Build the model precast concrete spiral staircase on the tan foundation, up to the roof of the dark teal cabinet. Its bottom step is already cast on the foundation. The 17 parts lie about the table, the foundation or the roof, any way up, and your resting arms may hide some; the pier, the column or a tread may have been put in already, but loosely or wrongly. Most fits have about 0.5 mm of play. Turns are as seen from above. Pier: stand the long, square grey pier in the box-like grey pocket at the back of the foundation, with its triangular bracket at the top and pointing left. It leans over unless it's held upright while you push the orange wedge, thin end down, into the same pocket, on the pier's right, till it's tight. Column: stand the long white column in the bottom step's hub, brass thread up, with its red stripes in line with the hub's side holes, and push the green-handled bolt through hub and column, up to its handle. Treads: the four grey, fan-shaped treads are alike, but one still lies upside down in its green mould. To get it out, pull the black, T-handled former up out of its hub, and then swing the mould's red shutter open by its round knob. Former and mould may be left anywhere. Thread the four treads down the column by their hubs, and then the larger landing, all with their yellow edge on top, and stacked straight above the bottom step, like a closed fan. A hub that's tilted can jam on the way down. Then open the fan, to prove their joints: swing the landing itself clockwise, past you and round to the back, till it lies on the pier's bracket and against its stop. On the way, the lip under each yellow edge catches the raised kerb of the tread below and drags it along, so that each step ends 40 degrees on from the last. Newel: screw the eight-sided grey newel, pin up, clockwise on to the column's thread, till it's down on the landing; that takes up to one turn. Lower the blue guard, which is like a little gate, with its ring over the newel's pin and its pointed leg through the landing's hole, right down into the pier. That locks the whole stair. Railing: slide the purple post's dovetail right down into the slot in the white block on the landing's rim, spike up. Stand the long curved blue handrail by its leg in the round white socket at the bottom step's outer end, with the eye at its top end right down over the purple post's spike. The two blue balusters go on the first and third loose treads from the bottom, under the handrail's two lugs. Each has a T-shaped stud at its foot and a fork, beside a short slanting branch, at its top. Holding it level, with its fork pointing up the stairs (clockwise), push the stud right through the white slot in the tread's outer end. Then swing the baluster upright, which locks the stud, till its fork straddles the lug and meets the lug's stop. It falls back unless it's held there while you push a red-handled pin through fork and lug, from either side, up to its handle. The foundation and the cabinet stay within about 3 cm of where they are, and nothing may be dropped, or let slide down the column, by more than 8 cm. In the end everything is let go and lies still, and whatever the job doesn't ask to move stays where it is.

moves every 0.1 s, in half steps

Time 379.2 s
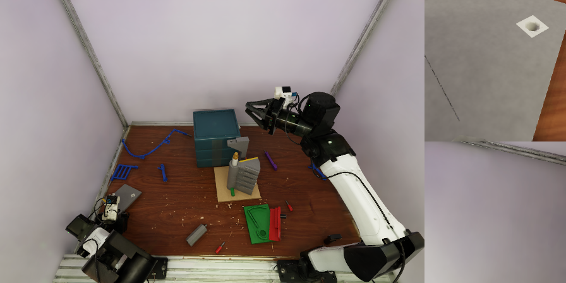C550 R523601370417504555515598515020 L399715332497567574600506498063

L483496503498496508500
L485496502500496507500
L487496501500496507500
L489496502
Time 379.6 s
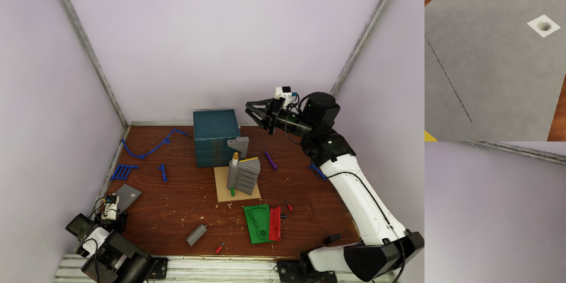C550 R523601370417504555515598515020 L398715332495568573600508500063

L494496501
hold
hold
hold
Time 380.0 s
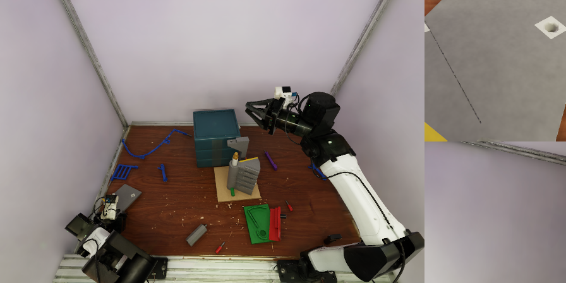C550 R523601370417504555515598515020 L397715333493568573600509501063

hold
hold
L502500499499502498460
L502500499499502498460
L502500499500502500460
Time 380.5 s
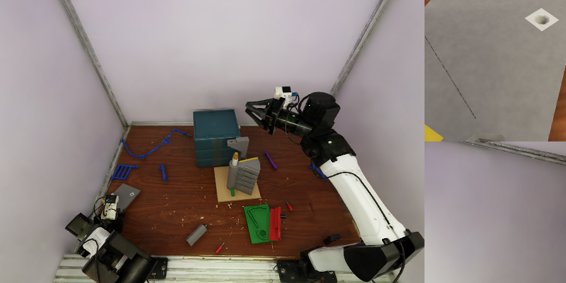C550 R523601370417504555515598515020 L397715332493568573600509501042

L500500500500500500460
L500500500500500500460
L500500500500500500460
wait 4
L508490498499502494490
L515478493496502490490
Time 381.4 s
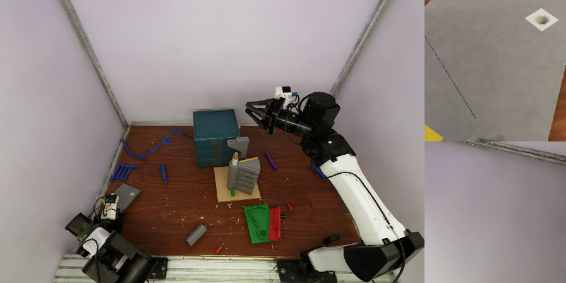C550 R523601370417504555515598515020 L398715332494568573600508500042

L517462494496504490490
L518448498499504494490
L519430505501510497490
L523418511502516499490
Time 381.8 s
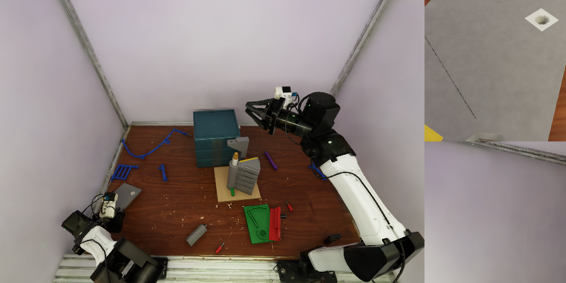C550 R523601370417504555515598515020 L400708331498570571600505498042

L537398517503526498490
L548386520502532496490
L560374524505540497490
L567368529505544497490
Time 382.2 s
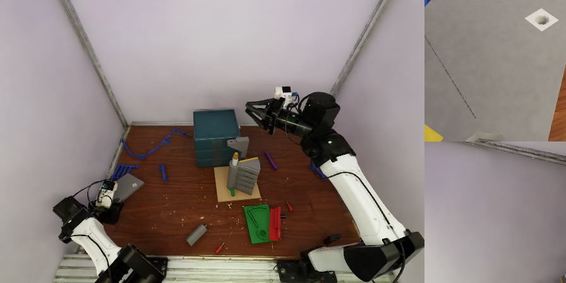C550 R523601370417504555515598515020 L404690335507571570598507483042

L576374533507550496490
L579384536506552494490
L579406536507554493490
L579420536509554495490
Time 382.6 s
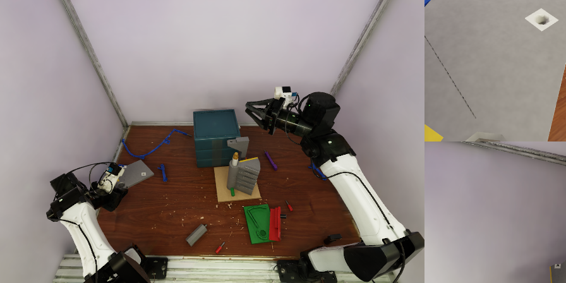C550 R523601370417504555515598515020 L414674341524571566590508458042

L577442537510554496490
L576456540512554497490
L576480543512554497490
L572494545515552498490
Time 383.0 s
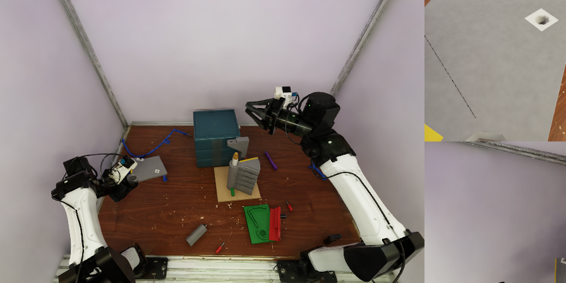C550 R523601370417504555515598515020 L425671346541571557576508435042

L569514547517552497490
L564524550521550499490
L548520543520538497490
L546536537518534496490
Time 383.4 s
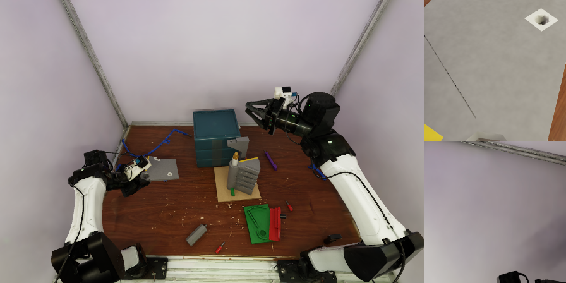C550 R523601370417504555515598515020 L433677351552571547559510420042

L545544536517534494490
L552556539516536495490
L551562537515534493490
L547562535515532493490
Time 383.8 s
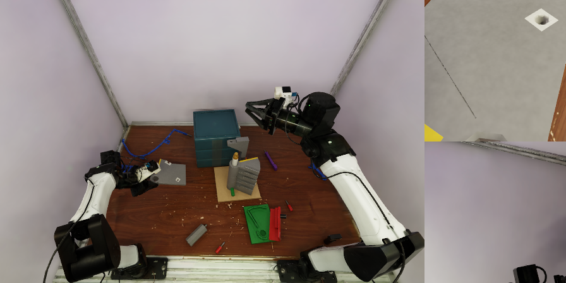C550 R523601370417504555515598515020 L440689354559571538545511411042

L546562533515530491490
L536538527515524491490
L535540523513522490490
L536540520513520490490
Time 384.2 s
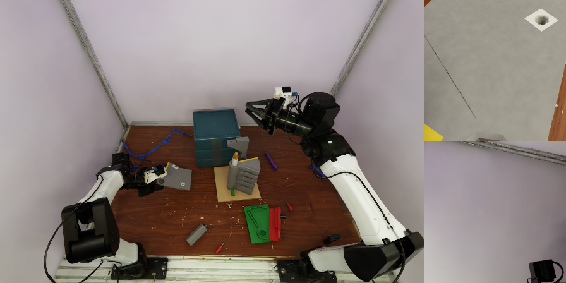C550 R523601370417504555515598515020 L443699357562571533535512407042

L539550518509522488490
L537550510504518488490
L530538510507514489490
L526526508507510489490
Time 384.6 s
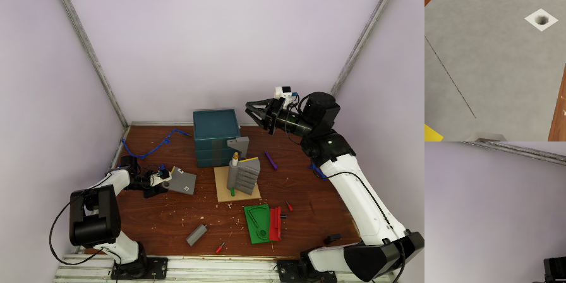C550 R523601370417504555515598515020 L446708359564571528529511405042

L523518507507510489490
L521512504504508488490
L521510499503506486490
L520508495501506486490
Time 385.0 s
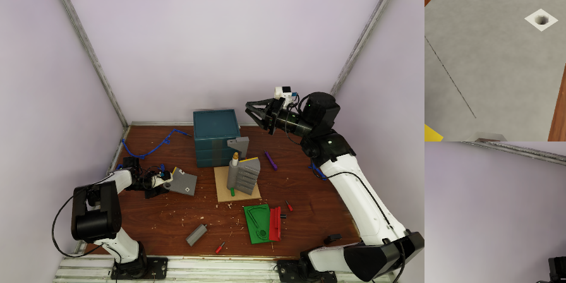C550 R523601370417504555515598515020 L447712360565571527527512405042

L521510492499504487490
L521510489499504487490
L521512489498504485490
L521506492498504485490
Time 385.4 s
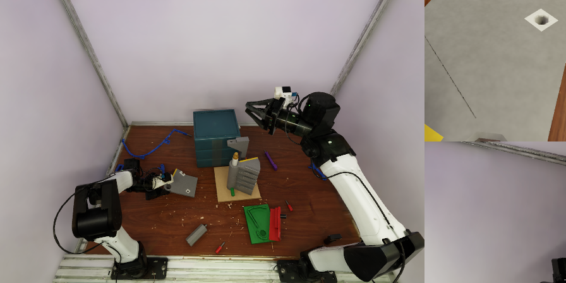C550 R523601370417504555515598515020 L447714359565571527527512404042

L519502493499504487490
L516500492498504489490
L515500491498504489490
L515500491498504489490
L515500491498504489490
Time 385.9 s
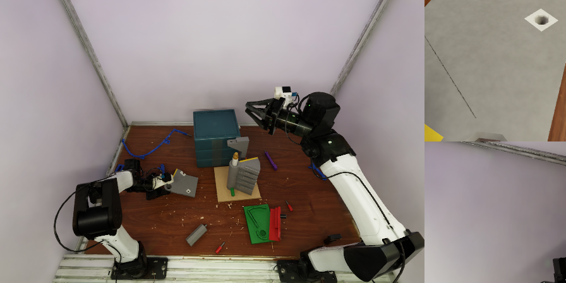C550 R523601370417504555515598515020 L448714359567570526526511404042

L515498491498502489490
L513496494498502492490
L508496498
L504496502
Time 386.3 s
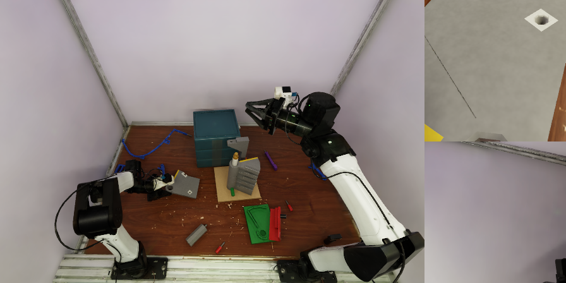C550 R523601370417504555515598515020 L450715358569568525525509404042

L501496502
L499496503
L499496503
L498496504
L498496504
L498496504
L498496504
L498498504
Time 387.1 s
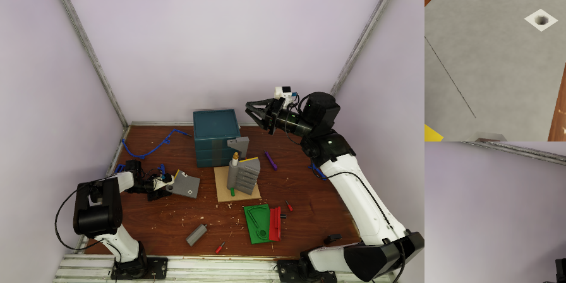C550 R523601370417504555515598515020 L450714358570567525525509404042

L498498504
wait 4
L498504501
L499506503503500501490
L498510501
L499514498
L499514498
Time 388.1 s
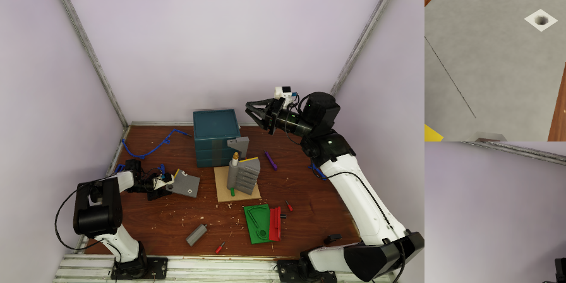C550 R523601370417504555515598515020 L450714359570567526525510404042

L500514496
L501514494
L500512493
L500512493
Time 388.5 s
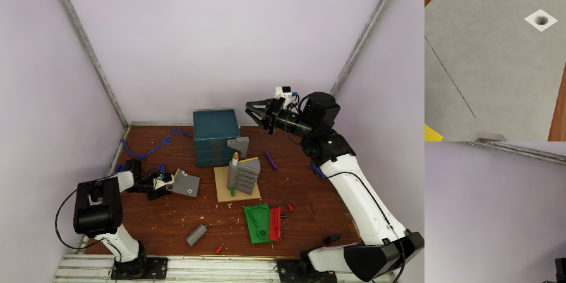C550 R523601370417504555515598515020 L450714359570567526525511404042

L500512493
L502512492
L503508493
L500506496
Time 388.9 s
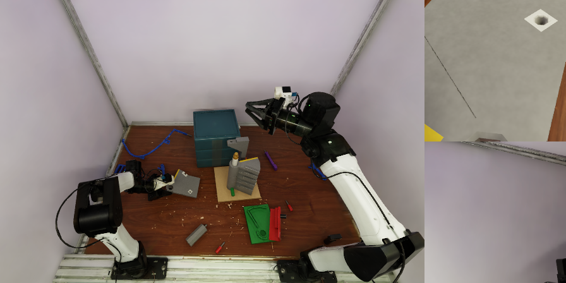C550 R523601370417504555515598515020 L450715359570566526525511404042

L500506496
L499506494
L500506496
L497506495
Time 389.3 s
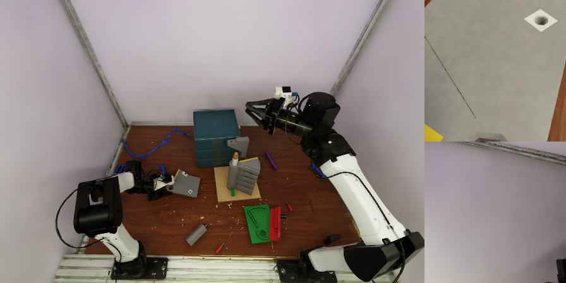C550 R523601370417504555515598515020 L450715359570566526525511404042

L497506495
L498504497
L500500500500500500490
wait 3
L500500500500500500522
L500500500500500500522
L500500500500500500521
hold
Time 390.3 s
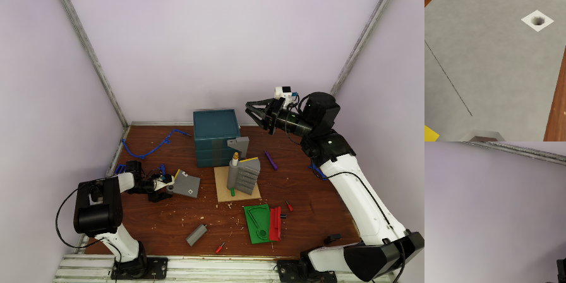C550 R523601370417504555515598515020 L450715358570566526525511404063

hold
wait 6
L489490493497500499500
L481480484
L471468483
